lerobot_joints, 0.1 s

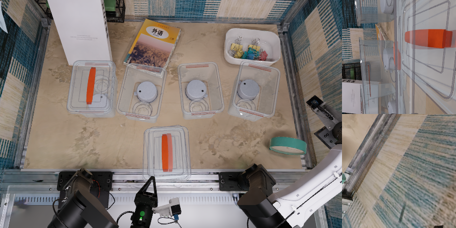R joints -52 59 77 -73 -2 -92, 152 -492 281, 36 -44 -82, 53 -63 57, 61. L joints -126 115 62 -87 -61 -59, -1 47 105, 92 -21 -33, -34 -1 -94, 11. Camera 1 3 877, 30 -2 -96, 0 -100 3
{"right_j1.pos": -52.3, "right_j2.pos": 58.9, "right_j3.pos": 77.2, "right_j4.pos": -72.6, "right_j5.pos": -1.6, "right_j6.pos": -91.5, "right_grip.pos": 69, "left_j1.pos": -126.3, "left_j2.pos": 115.1, "left_j3.pos": 62.1, "left_j4.pos": -87.4, "left_j5.pos": -60.9, "left_j6.pos": -59.0, "left_grip.pos": 12}

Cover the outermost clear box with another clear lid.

{"right_j1.pos": -52.3, "right_j2.pos": 58.9, "right_j3.pos": 77.2, "right_j4.pos": -72.6, "right_j5.pos": -1.6, "right_j6.pos": -91.5, "right_grip.pos": 70, "left_j1.pos": -127.2, "left_j2.pos": 109.0, "left_j3.pos": 66.2, "left_j4.pos": -92.1, "left_j5.pos": -62.4, "left_j6.pos": -53.7, "left_grip.pos": 0}
